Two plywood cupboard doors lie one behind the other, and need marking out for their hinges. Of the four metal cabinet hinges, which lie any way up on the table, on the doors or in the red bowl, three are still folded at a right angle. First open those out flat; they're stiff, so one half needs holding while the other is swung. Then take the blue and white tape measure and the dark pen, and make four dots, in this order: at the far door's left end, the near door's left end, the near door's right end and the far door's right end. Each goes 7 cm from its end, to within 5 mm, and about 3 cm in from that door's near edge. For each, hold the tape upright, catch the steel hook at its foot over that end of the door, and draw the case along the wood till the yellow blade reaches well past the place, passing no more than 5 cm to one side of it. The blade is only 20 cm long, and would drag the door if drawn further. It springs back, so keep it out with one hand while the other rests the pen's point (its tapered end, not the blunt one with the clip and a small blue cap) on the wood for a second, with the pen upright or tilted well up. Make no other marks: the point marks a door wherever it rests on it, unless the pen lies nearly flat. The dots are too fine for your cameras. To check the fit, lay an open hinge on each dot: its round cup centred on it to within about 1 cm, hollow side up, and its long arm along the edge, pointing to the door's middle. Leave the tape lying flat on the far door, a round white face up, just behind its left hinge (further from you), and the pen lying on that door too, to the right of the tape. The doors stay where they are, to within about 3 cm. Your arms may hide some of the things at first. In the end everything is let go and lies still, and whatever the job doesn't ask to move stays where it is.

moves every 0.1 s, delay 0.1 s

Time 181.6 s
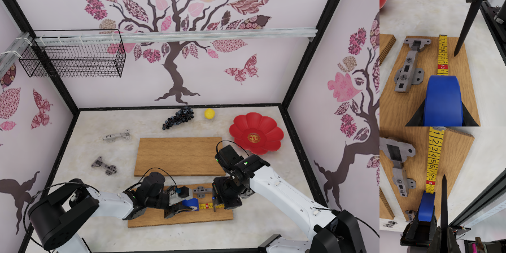C551 R519696322462592491529502404008 L498714327586550506506501400030

R518472527
R518482520
R518488519498496500493 L501499500
R520490522498496501493 L502499500
R522490530499496501493 L503499500
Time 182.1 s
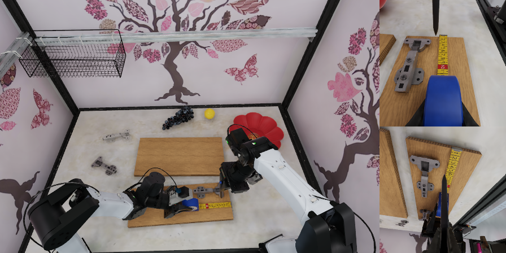C551 R526688334463592492526502403008 L498714327586550506506501400030

R515491522500496501493 L503499500
R517489517500496502493 L510499501
R523486515499497502493 L516498501
R528485518 L520497502
R532482516499501502493 L528497502
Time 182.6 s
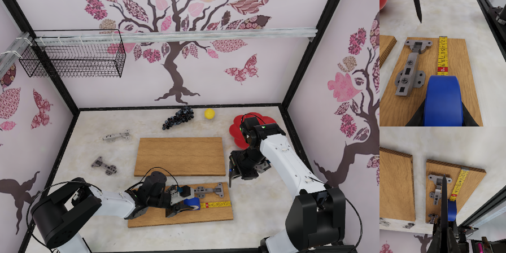C551 R536687344463593493525502403008 L500714328586550506507501400030

R533480508498502502493 L535496503
R528480503498503502493 L534496503
R518482503498503502493 L536496502
R509485503497504501493 L538497501
R504487504497504501493 L538498501
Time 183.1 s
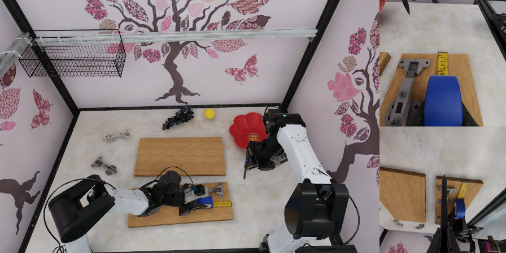C551 R548683350462593495518502402008 L513713329587550506506503400030

R501489504498504501493 L540498501
R499491503498504501493 L541498501
R498492502498504501493 L532498500
R498492501498503501493 L527498499
R498493501498502501493 L521498498
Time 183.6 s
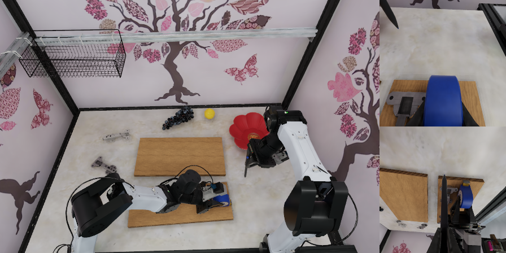C551 R549681351462593496515501401008 L528713331586550507507503400030

R498493500 L517498497
R498493500 L511499497
R498493500 L506494495
R498494500 L506490494
R499497499 L506479494
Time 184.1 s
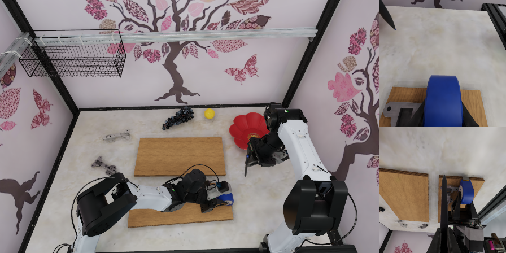C551 R549680352462593496514501401008 L531713332585551508508502400030

R499499499 L507467495
L507456499
L506446504501502497490
L506448518502502496490
L503458528501503496490
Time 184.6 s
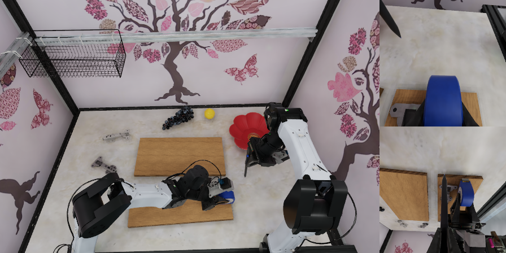C551 R549680351462592494513499401008 L532707333584553508509501400030

L499472525501504498490
L497486527500505499490
L500497525499507500490
L502503529498508500490
L500503521498507500490
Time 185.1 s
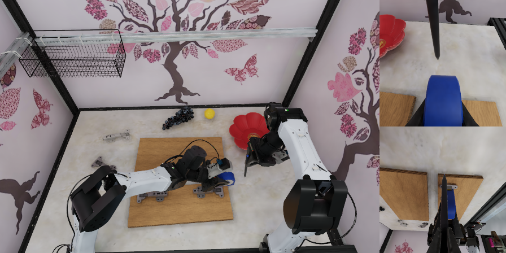C551 R549680351461592494513500401008 L532699348586551510509503400030

R499500502 L499501522499507500490
R498500503501501500493 L501498523499508499490
R497500504500502500493 L504496531500509498490
R497500504 L502497524499507499490
R488502509501503500493 L499499523498507500490
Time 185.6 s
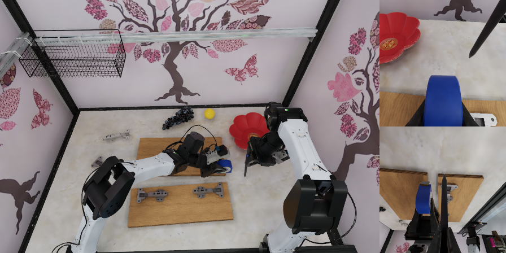C551 R549679352461592495512499401008 L531701363586551508508503400030

R481503513501504500493 L500500518498508500490
R477504515501505500493 L503499519498508499490
R483503514501505500493 L501500512498507499490
R485503513501505500493 L500500505497506499490
R485503512501504500493 L501498500497507499490
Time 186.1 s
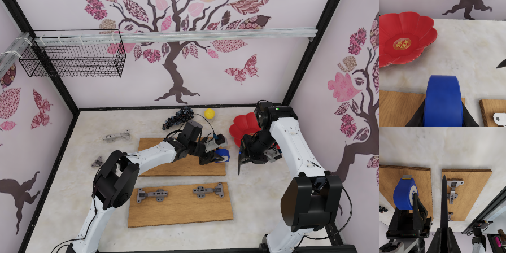C551 R543680355461592495508498400008 L530703375585552507506503400030

R483503511501503500493 L503496499498506499490
R485503510 L503495499498506498490
R487503509 L502496499498505498490
R489502508502502500493 L502496499498505498490
R491502507 L502496498498505499490
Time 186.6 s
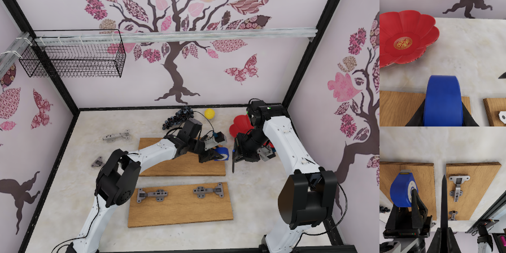C551 R538681357461592496505498400008 L530703377585552505504503400030

R491502507 L502495496498505499490
R491502507501502500493 L502495495499505498490
R491502507 L502495494498505498490
R493502505 L502496494498504498490
R496501504 L502496494498504498490
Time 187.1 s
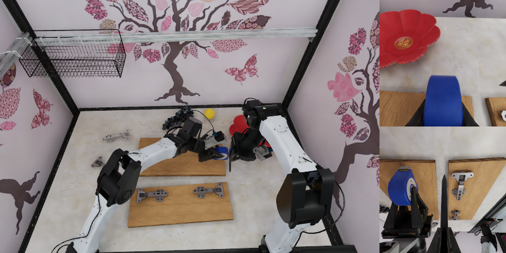C551 R535682359461592497503498400008 L530703378585552504503503400030

R497501503 L502496496499503498490
R497501503 L502496497499503499490
R497501503 L501498498
R498501502
R499501501
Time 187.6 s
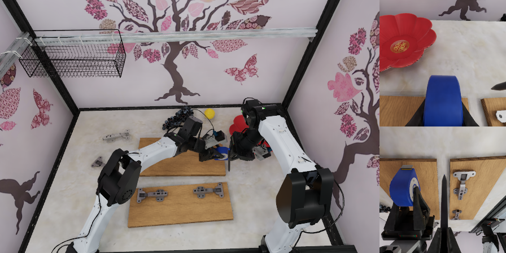C551 R534682359461592498502499400008 L531702377586551500500501400030

hold
hold
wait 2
L500505501
L500510501
L500518501
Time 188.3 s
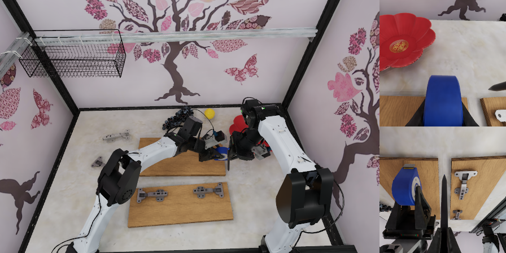C551 R534682360461592498503499400008 L531702377586551500499501400030

L500524501
L500529501501500501490
L500530501
L500523501
L500515501
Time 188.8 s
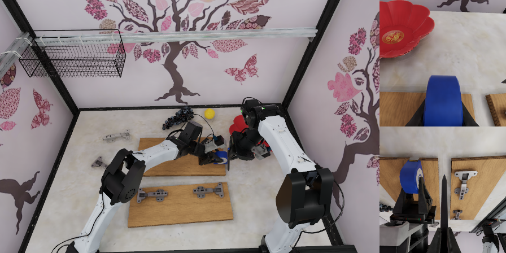C551 R534682360461592498503499400008 L530711376585553499499499400030

L501507502
R500501500 L501502502503499499490
R497502502 L500503502
R494502504 L499504501
R488503508 L497504501
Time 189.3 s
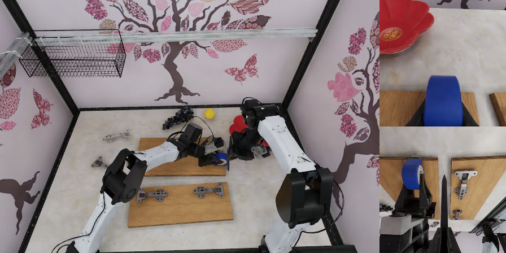C551 R534682360461592498503499400008 L530713377585552499499500400030

R484503512 L495503501
R479501518 L487502502
R476499523503501501493 L481500502
R474499525504501501493 L468500502
R473500525503502501493 L458500502500498503490
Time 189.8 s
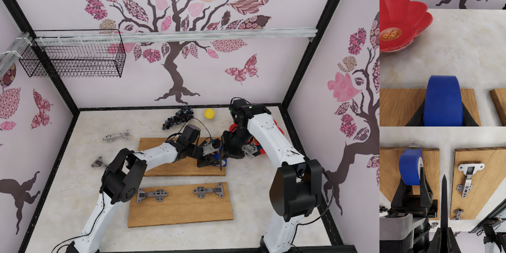C551 R526685363461592495505496400008 L528714376587550498497501400030

R475502523503502501493 L450500502500498503490
R478503521503502501493 L448500501500498503490
R487501516503502501493 L461500499500498503490
R491504513503502500493 L465500498500499503490
R494505512503502500493 L468500497500499503490
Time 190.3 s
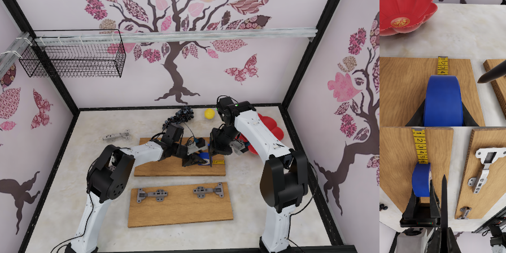C551 R517688368460592495505496400008 L513714378587550500499501400030

R494507511503502500493 L466500496500499503490
R495507509 L470500496499499503490
R497509507 L474500496499499504490
R499511505 L477500495499499504490
R500511504 L478500494499499504490
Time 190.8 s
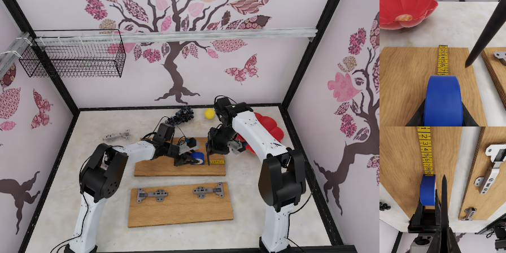C551 R515690370460592497504499400008 L504714378587549500498503400030

R500510504 L478500494498498504490
R499508504 L480500495498498503490
R500506504 L484500494498498503490
R500506503 L484500495498499503490
R500507503 L484500495498499504490
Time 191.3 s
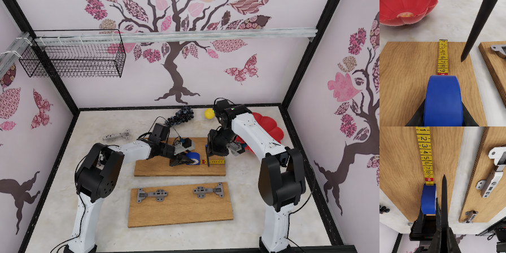C551 R515693370460592498503499400008 L500714378587550500498503400030

R500508502 L483500495498498504490
R500506503 L485500494498498504490
R500504503 L488500494498498504490
R500502503 L490500495498498503490
R500502503 L491500495498498503490
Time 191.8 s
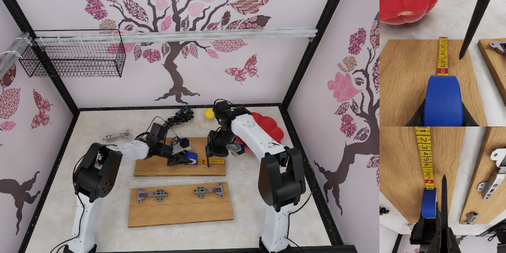C551 R515694370460592498503499400008 L498714378587550500498504400030

R500502502 L491500495498498503490
R500502502 L491500495498498503490
R500502502 L493500496498498503490
L496500497498499503490
L499500498
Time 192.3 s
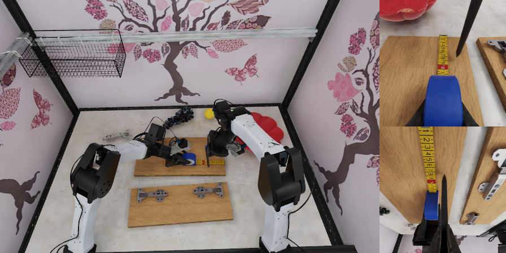C551 R515695371460592498503499400008 L496714377586551500499502400030

hold
hold
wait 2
R503501500
R505502500
R505502500
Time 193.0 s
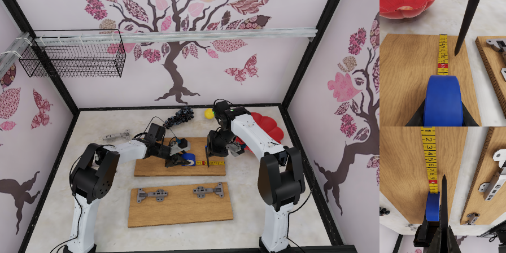C551 R515695371460592498503499400008 L495714376585552500499501400030

R505501500
R503499501
R503499501
R503499501
R503500501
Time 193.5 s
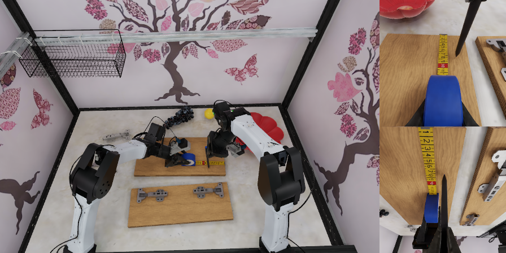C551 R515696371461592497503498400008 L495714376585552500499501400030

R502500501
R502500500
R502500501
hold
R500501500
hold
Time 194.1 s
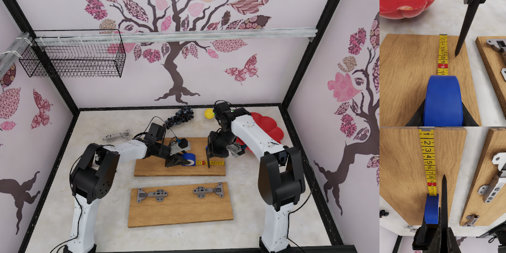C551 R516696371461592497503499400008 L495714376585552500499501400030

R501502500
R500502500
R500503500
R500503500
R500503500
R500503500
R500503500
R500503500
R500503499
R500503499
R500503499
R500503500
R500504499
R500503500
R500503499
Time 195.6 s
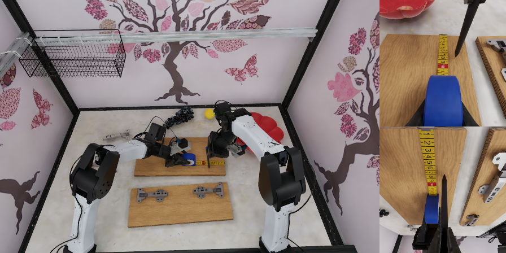C551 R516696371460592498503499400008 L495714376585552500499501400030

R500503499
R500503500
R500503499
R500503500
R500503500
R500503500
R500503500
R500503500
R500503499
R500497499
R500491499
R504481497
R507472496
R507471496
R510472493
R512475490
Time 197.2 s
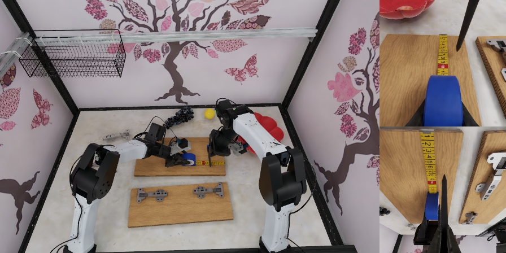C551 R517693370461592497503498400008 L495714376585552500499501400030

R513475489
R512475489
R509477489
R508481489
R508483489
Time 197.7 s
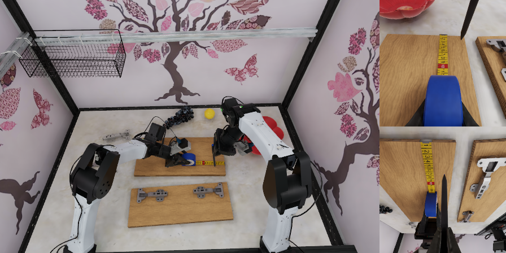C551 R521689369461592498503499400008 L495714376585552500499501400030

R508483489
R507483489
R505483491
R503485492
R502487494
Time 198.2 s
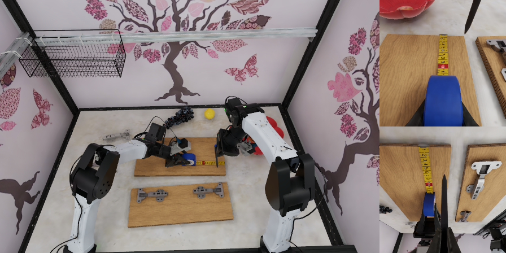C551 R523688367461592497503498400008 L495714376585552500499501400030

R501487494
R501487494
R501487494
R501488495
R501491497
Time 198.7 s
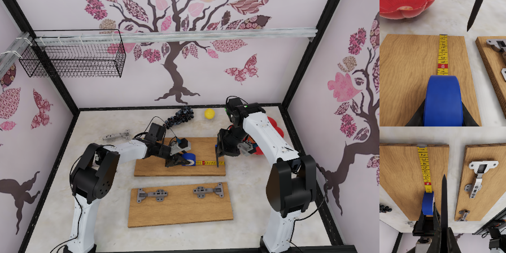C551 R524687366461592497504498400008 L495714376585552500499501400030

R500496500
R500498502
R499498503
R499498503
R499499503
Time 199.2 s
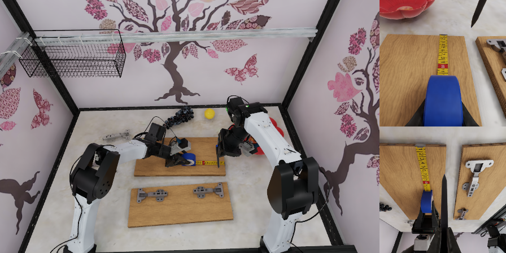C551 R524685365461592497503499400008 L495714377585552500499501400030

R499500502
hold
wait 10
R512498493500499500493 L501500500
R525495485501497500493 L503500500
R530494481502497500493 L503500500
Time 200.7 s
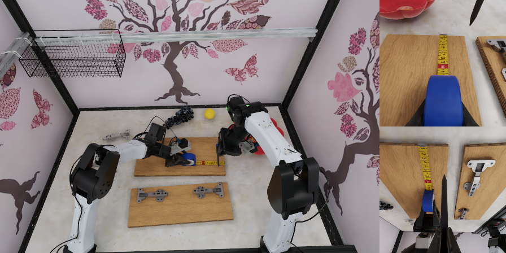C551 R525684366461592498503500400008 L495714377585552500499501400030

R532490474505492499493 L512499500
R530487473508488499493 L520498500
R528487477512483498493 L533497500
R525490481513481497493 L542496501
R518494486511483497493 L536496500
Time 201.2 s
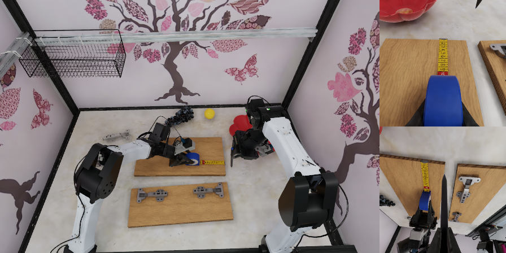C551 R538680361461592505511510401008 L501714377585553500499502400030

R516496488511483497493 L537496500
R516496488511483497493 L538496499
R517496489511484497493 L537495502
R518493490514483496493 L540495502
R519492489516481496493 L541494501
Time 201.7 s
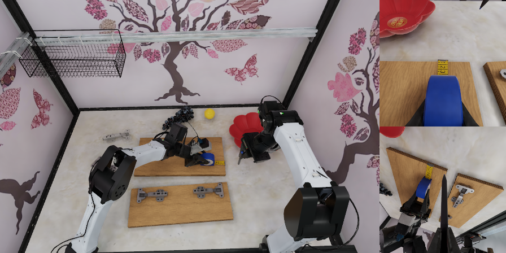C551 R544677358462592511529523407008 L517714377585553499498502400030

R515494491513484497493 L532494500
R517493492514482497493 L525494500499498499490
R518494492515480496493 L519494500
R518495491517478497493 L514495501
R515493491519476497493 L511495500
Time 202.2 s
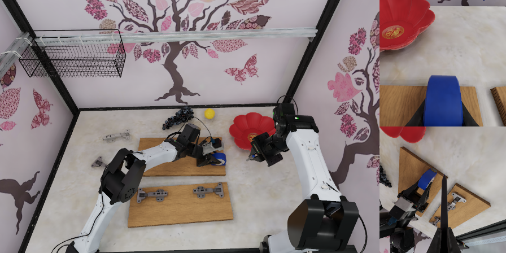C551 R552675356464591518544534417008 L528714377585553500499502400030

R507495496521474498493 L506491499
R502498501522474498493 L505487497
R496502506522474498493 L505477497
R492504509522474498493 L505467497
R491504513523475498493 L504456497
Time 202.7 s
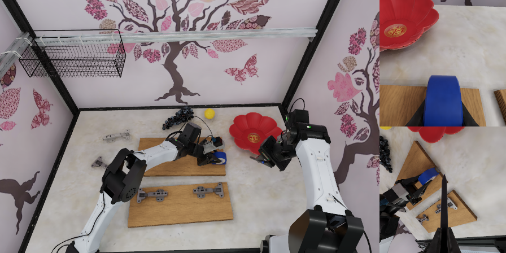C551 R557674355461588527566548442008 L529713378584554501501501400030

R490503514524475498493 L502447497501500497490
R491502514525476498493 L496448496502498497490
R490501514525476498493 L491447496503497496490
R490501515526476499493 L485452497504495494490
R490501515526476499493 L480463498503493494490
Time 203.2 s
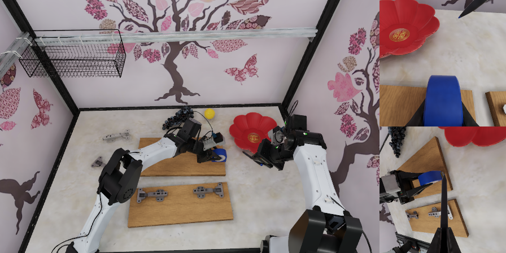C551 R554678358455582534580555474008 L528706378584555502503499400030

R490501515526476499493 L475473502504491494490
R490500514526476498493 L474476507505490493490
R489500514526475498493 L475473508506490492490
R489501514525475499493 L478467509508490491490
R487504515524475499493 L479464509509490490490
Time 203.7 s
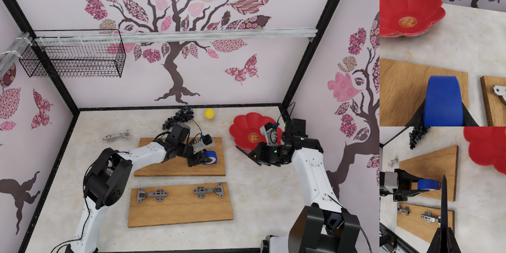C551 R551680362447574541584554510008 L517708376583555510514496401030

R485508516524475499493 L480463509509490490490
R478513519523475499493 L479465509509490490490
R473515521524476500493 L478467510508490491490
R466517525524476500493 L478469509508491491490
R462518526524476500493 L479469509508491491490
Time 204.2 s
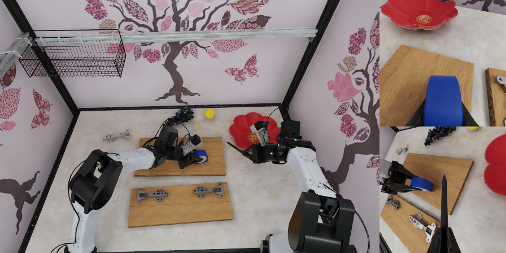C551 R547685368439567542578545543008 L507707376583552521526498404030

R470512521520481501493 L485469507508493492490
R470511521520482501493 L486469507508493492490
R468512522520482501493 L484469507509493492490
R471511518517484501493 L486470506508494493490
R469514518517483501493 L483471507508493493490
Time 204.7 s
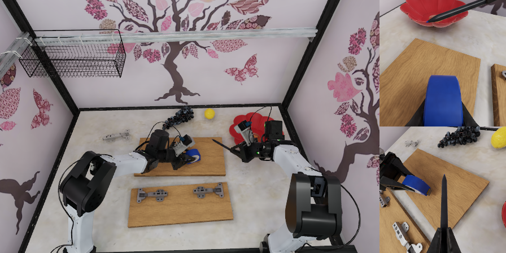C551 R537692376432561540568534565008 L500707377582549529535498406030

R469513520519482501493 L483471507508493493490
R472510517517484501493 L486472505508494493490
R469510519518483501493 L484472506508493493490
R467506523521482501493 L482471507508493493490
R471501521519484502493 L485472505508494494490
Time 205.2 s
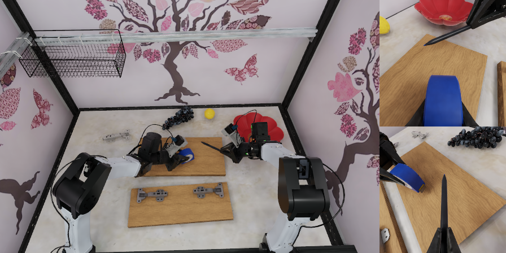C551 R527702382426557535555521581008 L492708378580547537543498410030

R471509518518483502493 L485475507508494494490
R473512516517484502493 L486479506509494494490
R477510513514487502493 L489481504508495494490
R481512508511489503493 L491486505508496494490
R485511505510491503493 L495487506508497494490
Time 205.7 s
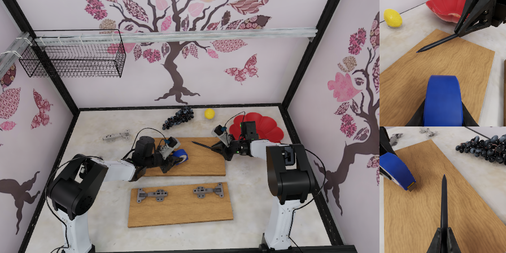C551 R519709389422554532543509590008 L486709378578546543549498413030

R487511505509492503493 L497490506508498495490
R488509503507493503493 L497493505507498496490
R488506501506494504493 L498499504505498497490
R489503501505495504493 L498502503504499497490
R490503500504495504493 L499502503504499497490
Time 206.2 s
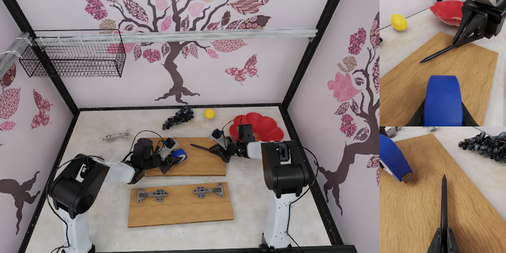C551 R518715391421553531538503592008 L485710379578542546551500414030

R491505498503496504493 L499501502504499497490
R491505497503496504493 L499500502504499497490
R491503497503496503493 L499497502504499497490
R491504495502496503493 L499498502503499498490
R492506494501496503493 L499500501503499498490
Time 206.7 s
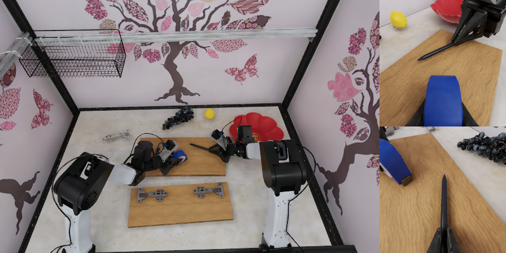C551 R517717392421552532538501592008 L485713379578541547551501414030

R492505493501496503493
R492505493500496503493
R492503493500496503493 L498499499
R492502492500496503493 L498499499
R492502493500496503493
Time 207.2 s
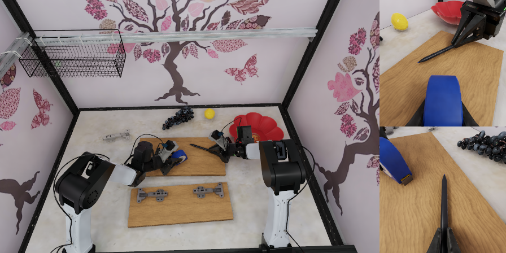C551 R517718392421551532538501593008 L485713380578539548552502414030

R492502493501496503493
R493502493500497503493
R496502494500498502493
R498501496
hold
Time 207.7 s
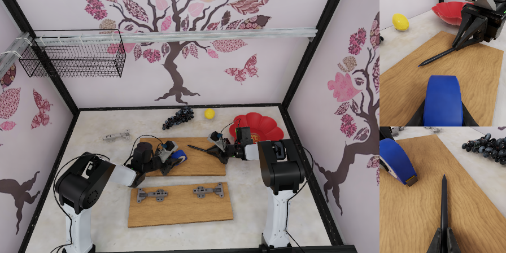C551 R515718391418549530535501594008 L485713379578539549552502415030

hold
hold
hold
hold
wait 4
R501501500500500500531 L500499500500500500529
